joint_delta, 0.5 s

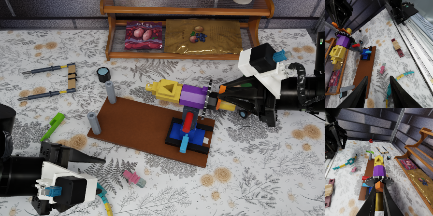R joints 8 67 45 -17 -55 -46, 279 -126 216, 34 87 -36, 94 -28 20, 15. L joints -28 40 30 -35 38 68, 142 113 156, 21 -80 -56, -86 12 -50, 49. Camera -30 4 590, 59 -2 -81, -2 -100 1

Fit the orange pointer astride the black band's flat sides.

R496515463515520498485 L500500500500500500499
